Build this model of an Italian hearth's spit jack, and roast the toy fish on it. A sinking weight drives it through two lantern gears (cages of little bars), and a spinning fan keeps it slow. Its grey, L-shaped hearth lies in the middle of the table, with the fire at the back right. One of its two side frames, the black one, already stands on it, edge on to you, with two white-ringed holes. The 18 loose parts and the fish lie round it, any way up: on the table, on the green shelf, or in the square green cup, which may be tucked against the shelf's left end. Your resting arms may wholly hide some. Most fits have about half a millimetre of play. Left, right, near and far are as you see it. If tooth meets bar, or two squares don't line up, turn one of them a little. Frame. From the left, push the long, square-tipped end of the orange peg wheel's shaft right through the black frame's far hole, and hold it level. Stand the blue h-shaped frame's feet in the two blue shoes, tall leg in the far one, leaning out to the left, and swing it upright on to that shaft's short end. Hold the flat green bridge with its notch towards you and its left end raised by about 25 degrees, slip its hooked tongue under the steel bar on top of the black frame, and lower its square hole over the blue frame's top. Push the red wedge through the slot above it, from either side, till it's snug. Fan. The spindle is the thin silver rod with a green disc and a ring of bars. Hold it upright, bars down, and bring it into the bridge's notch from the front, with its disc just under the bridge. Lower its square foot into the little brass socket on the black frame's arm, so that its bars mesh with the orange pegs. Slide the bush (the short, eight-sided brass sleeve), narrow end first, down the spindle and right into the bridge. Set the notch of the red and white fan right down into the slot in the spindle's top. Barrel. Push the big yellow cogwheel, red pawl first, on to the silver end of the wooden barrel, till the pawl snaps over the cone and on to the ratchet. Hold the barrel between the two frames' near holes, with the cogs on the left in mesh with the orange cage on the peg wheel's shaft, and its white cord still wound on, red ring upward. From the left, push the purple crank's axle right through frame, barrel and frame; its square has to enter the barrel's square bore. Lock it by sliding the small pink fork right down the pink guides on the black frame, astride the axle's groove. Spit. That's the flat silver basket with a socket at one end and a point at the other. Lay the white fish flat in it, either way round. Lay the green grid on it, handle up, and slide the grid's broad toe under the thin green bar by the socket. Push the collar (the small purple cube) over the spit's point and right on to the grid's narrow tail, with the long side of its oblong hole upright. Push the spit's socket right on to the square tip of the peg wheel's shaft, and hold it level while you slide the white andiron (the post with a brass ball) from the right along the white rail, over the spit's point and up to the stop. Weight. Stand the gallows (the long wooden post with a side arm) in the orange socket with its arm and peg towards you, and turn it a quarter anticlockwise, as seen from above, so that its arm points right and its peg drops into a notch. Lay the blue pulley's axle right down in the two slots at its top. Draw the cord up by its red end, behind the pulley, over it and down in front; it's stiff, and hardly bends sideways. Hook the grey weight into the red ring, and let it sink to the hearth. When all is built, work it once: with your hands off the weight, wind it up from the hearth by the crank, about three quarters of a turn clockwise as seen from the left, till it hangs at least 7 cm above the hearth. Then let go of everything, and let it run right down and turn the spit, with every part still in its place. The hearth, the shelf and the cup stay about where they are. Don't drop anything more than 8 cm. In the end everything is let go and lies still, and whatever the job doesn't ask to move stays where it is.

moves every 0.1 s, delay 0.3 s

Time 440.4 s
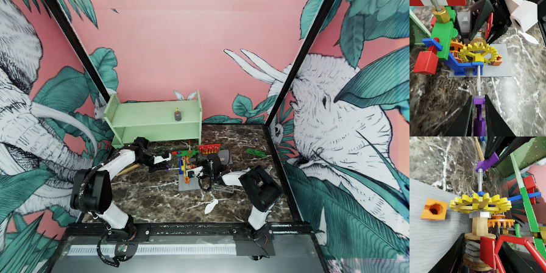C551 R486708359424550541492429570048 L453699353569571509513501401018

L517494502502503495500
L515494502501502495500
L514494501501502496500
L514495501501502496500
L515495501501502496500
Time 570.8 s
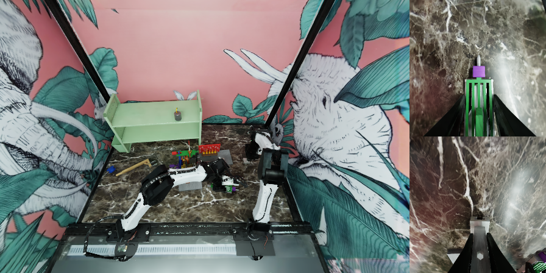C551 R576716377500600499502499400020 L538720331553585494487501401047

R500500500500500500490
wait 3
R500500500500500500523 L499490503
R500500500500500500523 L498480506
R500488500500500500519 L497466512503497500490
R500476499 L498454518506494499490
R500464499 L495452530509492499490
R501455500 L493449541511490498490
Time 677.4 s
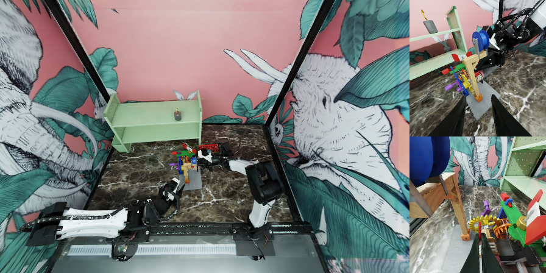C551 R489691353403525492492500600003 L476677323544522587587514452041

R502466499503497504498
R502465499503497505498
R502465499504497505498
R503464498505497505498
R503463499505497505498
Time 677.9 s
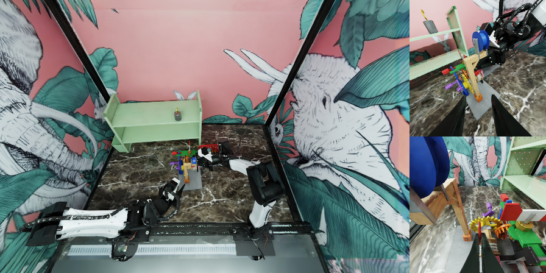C551 R489689353404526492492504600003 L476677323544522587587514452041

R503463499505497505498
R502462499506497506498
R502461498506497506498
R502462498506497506498
R502461498506497506498
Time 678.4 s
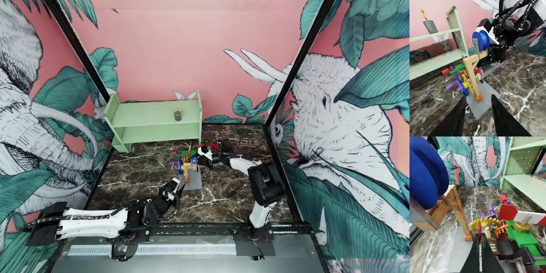C551 R490687353404526491493506600003 L476677323544522587587514452041

R502460498506497506498
R502460498507497506498
R502459499507497506498
R503458499507497506498
R503459499507497507498
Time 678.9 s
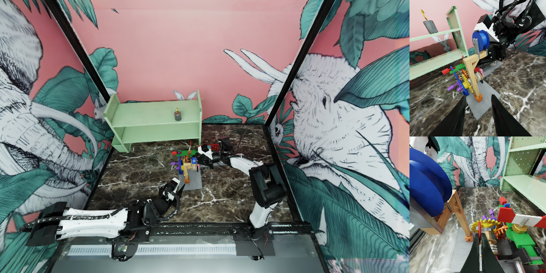C551 R490684353404526491493507600003 L476677323544522587587514452041

R503459498507497507498
R503458498507497507498
R502459498507497506498
R502458497506497506498
R503456497507497507498
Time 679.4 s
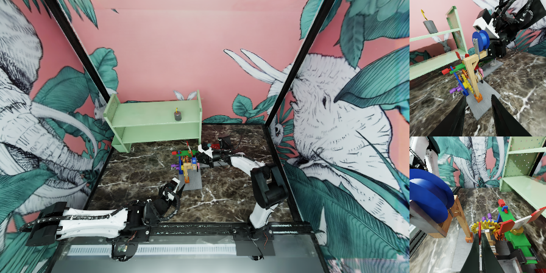C551 R490682354404526492493507600003 L476677323544522587587514452041

R503458497507497507498
R503457497507497507498
R502456497507496507498
R502458497507496507498
R502457496508497507498
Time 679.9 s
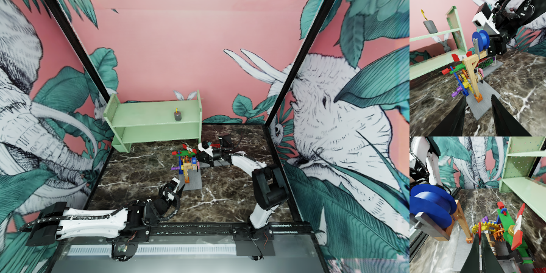C551 R490679354404527492493508599003 L476677323544522587587514452041

R503456496508497507498
R503457496508497507498
R502457496508496506498
R502455496509496507498
R502457496509496507498
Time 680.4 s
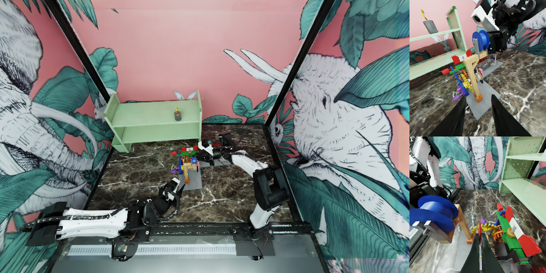C551 R490676354404527492494508599003 L476677323544522587587514452041

R502456495509497507498
R502456495509497507498
R502457495509496507498
R502455495510496507498
R502454495510496507498
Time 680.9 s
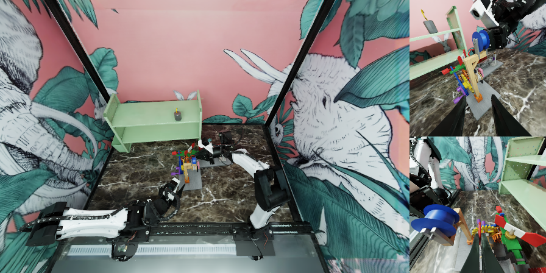C551 R490674355404527492494508599003 L476677323544522587587514452041

R502456495510497507498
R502455494510497507498
R502454494510497507498
R502456495510497507498
R502455495510496507498
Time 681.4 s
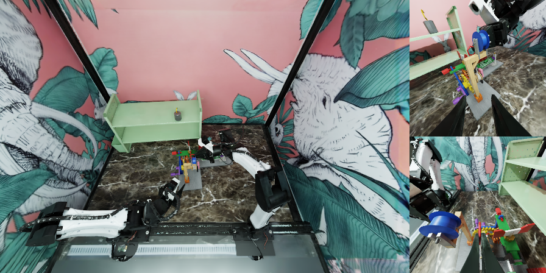C551 R490671355404527491493508599003 L476677323544522587587514452041

R502454494510496507498
R502455494510496507498
R502455493510497507498
R502455493510496507498
R502456492510496507498
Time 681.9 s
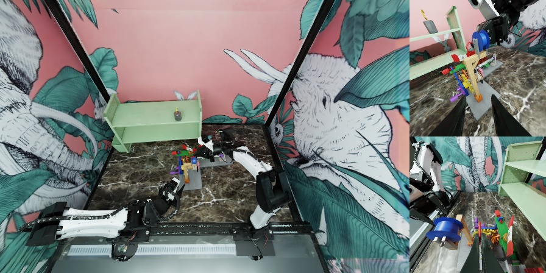C551 R490668355404527491493508599003 L476677323544522587587514452041

R502455492512496507498
R502455490515496508498
R502456489515496508498
R502456488516496508498
R502456487517496508498
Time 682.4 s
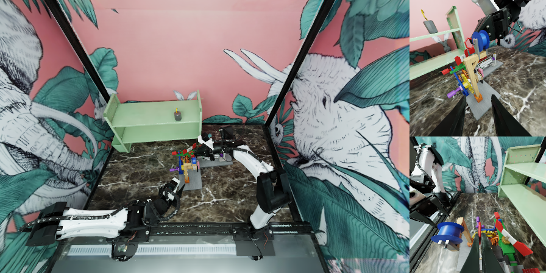C551 R490665355404527492493507600003 L476677323544522587587514452041

R502458488517496507498
R502458488518496507498
R502459488518496507498
R502461488517497507498
R502463489515497507498
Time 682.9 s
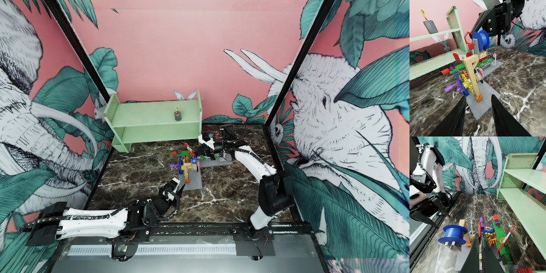C551 R490662354404526493493500600003 L476677323544522587587514452041

R501466490513497507498
R501469491512497506498
R501471491511496506498
R501473491510496506498
R501475492509497505498
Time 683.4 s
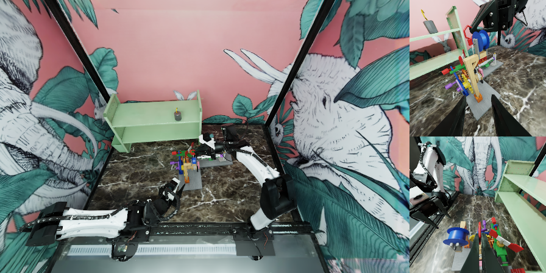C551 R491658354403526495493493600003 L476677323544522587587514452041

R500479493507497505498
R500483494506497504498
R500500500500500500498
R500500500500500500498
R500503502
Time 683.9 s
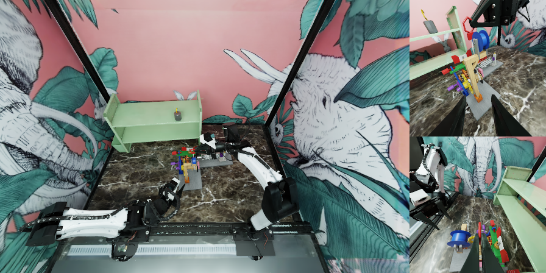C551 R491654352403524496493488599003 L476677323544522587587514452041

R500506502498501498498
R500507503497501498498
R500509503496502498498
R500510504496502497498
R500511505495503497498
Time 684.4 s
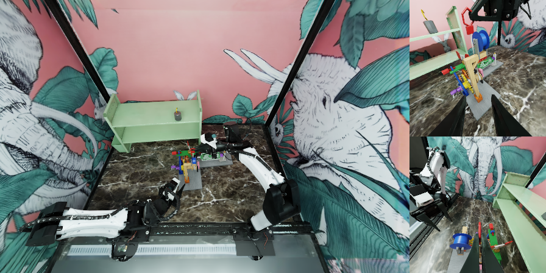C551 R491651351402521495491483598003 L476677323544522587587514452041

R500512504495503496498
R500512505495503496498
R500512504495503497498
R500511504495503497498
R500511504495502497498
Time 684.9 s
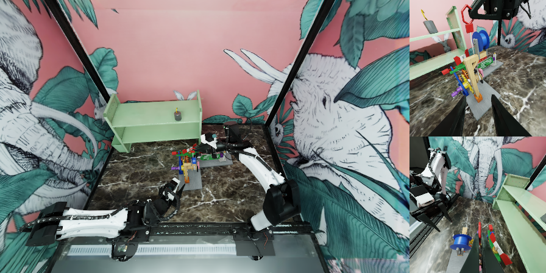C551 R491650351402521494491482598003 L476677323544522587587514452041

R500510504496502497498
R500510503497502497498
R500508503498501498498
R500506502
R500504501
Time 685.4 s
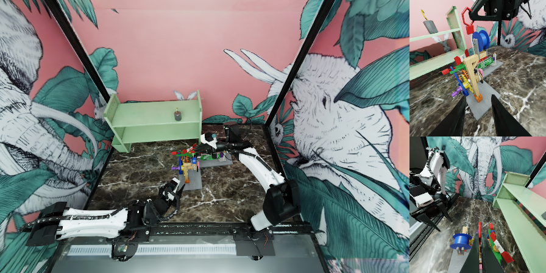C551 R491652351403523496492485599003 L476677323544522587587514452041

hold
hold
hold
hold
R500497498503500501498
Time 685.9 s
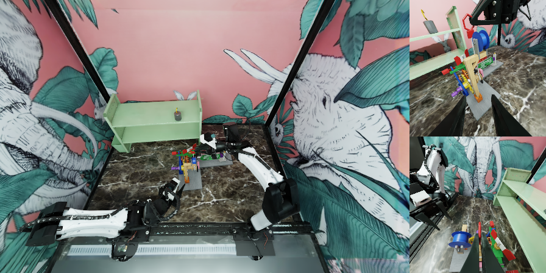C551 R491654352403524496493487599003 L476677323544522587587514452041

R500495496505500502498
R500494495505500502498
R500493493507499502498
R501490491509499503498
R501489490509499503498
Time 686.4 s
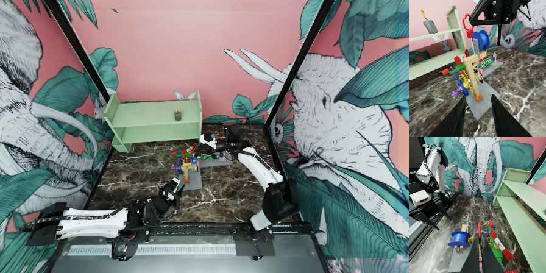C551 R491654352403524496492486599003 L476677323544522587587514452041

R501488489510499503498
R501487490510499503498
R501489491509500503498
R501489490510500503498
R501488490510499504498
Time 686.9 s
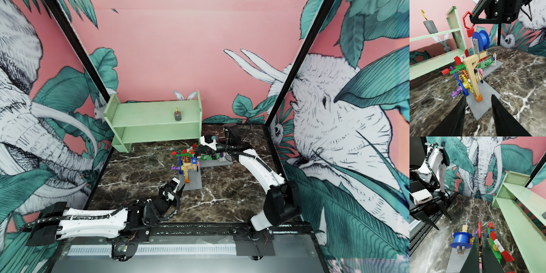C551 R491653350403522496492481598003 L476677323544522587587514452041

R501488491509499503498
R501488491511499503498
R501489489512499503498
R501490489511499503498
R501489489513499504498
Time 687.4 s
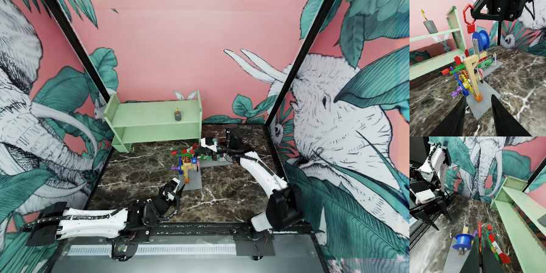C551 R491651349402521498492474596003 L476677323544522587587514452041

R501490489515500504498
R501490489514500504498
R501489489515500504498
R501488490516499503498
R501489491515499503498
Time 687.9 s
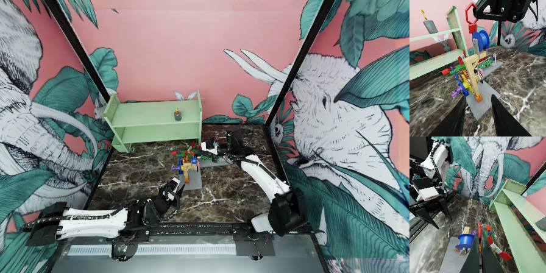C551 R492651346402520499492466594003 L476677323544522587587514452041

R501488489516499503498
R502489487517499504498
R502489489515499504498
R502488489516499504498
R501488489517499504498
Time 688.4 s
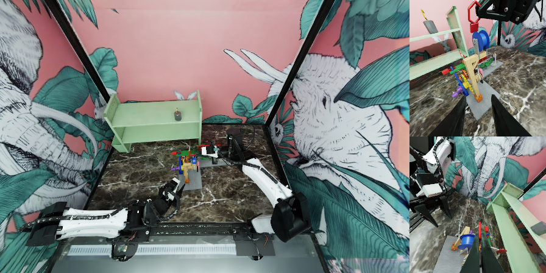C551 R492651343402519501492455589003 L476677323544522587587514452041

R501488489516499504498
R501489489517500504498
R501490489518499504498
R501490490516499504498
R501491490517499504498
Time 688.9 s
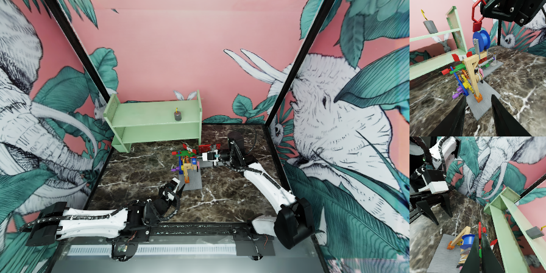C551 R492651341402518503492446584003 L476677323544522587587514452041

R501492489518499504498
R500492489516499504498
R500492489516499504498
R501493488516498504498
R501493488515499504498
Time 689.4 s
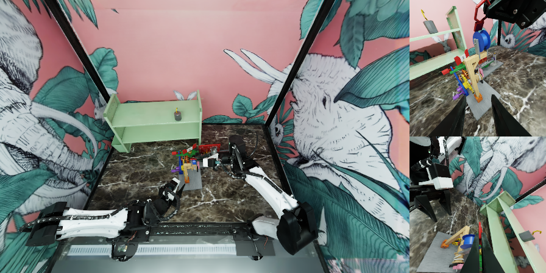C551 R493651339401516505493434575003 L476677323544522587587514452041

R501494487515498504498
R501494486516498504498
R501494487514498504498
R501494486514498504498
R501495485515497504498
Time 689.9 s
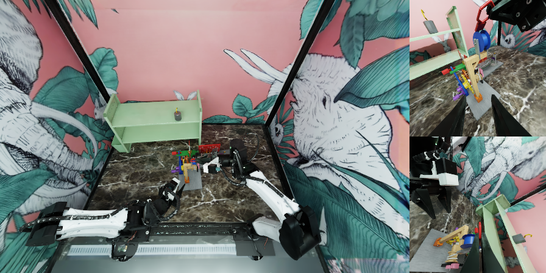C551 R493652337401514508495425565003 L476677323544522587587514452041

R500494485513497503498
R500496485514497503498
R500497484515496503498
R501497485514496503498
R501499485514496504498
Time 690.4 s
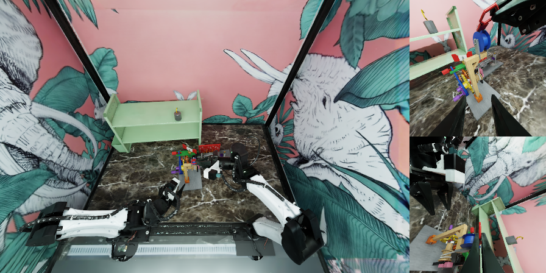C551 R493653336401512511496416555003 L476677323544522587587514452041

R500500485515496504498
R500499485513496503498
R500500485513496503498
R500501484514496503498
R500501485512496503498
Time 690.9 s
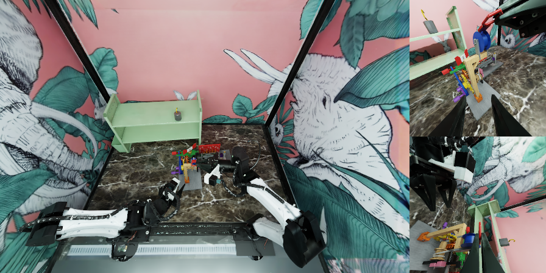C551 R493654334401508512497409541003 L476677323544522587587514452041

R500502484513496503498
R500503484514496503498
R500503484512496502498
R500503484512496502498
R501504483513496502498
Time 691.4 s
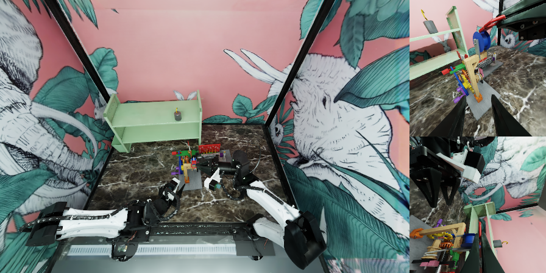C551 R493655333401505513498404528003 L476677323544522587587514452041

R501504484511496502498
R500503485507495502498
R500502487503495501498
R500501487502496501498
R500501488501496501498
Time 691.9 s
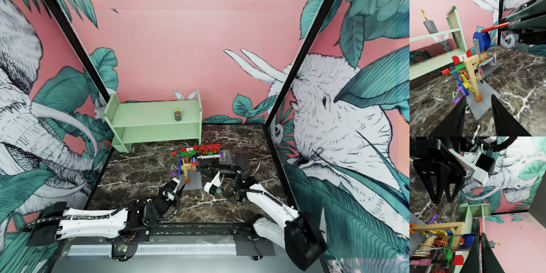C551 R494656331401502514500401513003 L476677323544522587587514452041

R500501488501496501498
R500501489500496501498
R500500491500496500498
R499500493499496500498
R499500494499497500498
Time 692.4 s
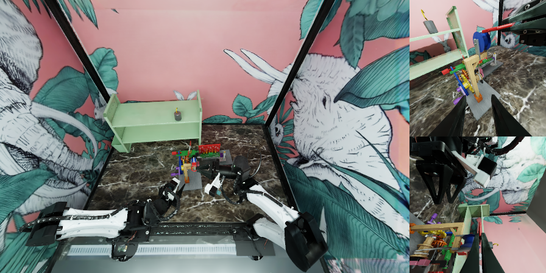C551 R494656330401501513500401511003 L476677323544522587587514452041

R499500496
R500500497
hold
hold
hold
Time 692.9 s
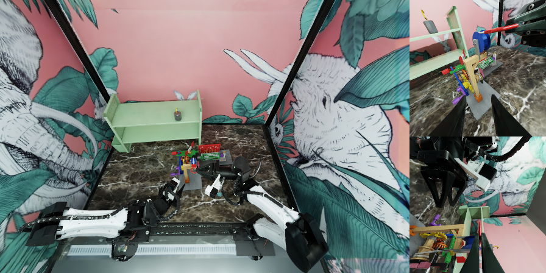C551 R494657328401501510500401511003 L476677323544522587587514452041

hold
R500500503
R500500503
R500500504
R500500504
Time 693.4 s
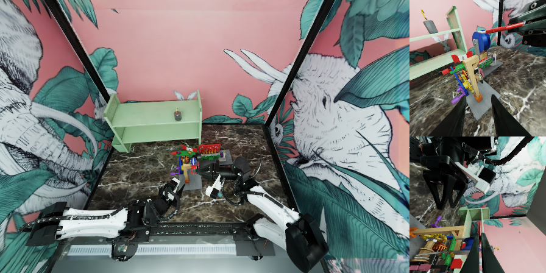C551 R494656327400501508500401511003 L476677323544522587587514452041

R500500504
R500500504
R500502503502502500498
R500504502504502500498
R501506502506502500498
R501507502508502500498
R501507501509501500498
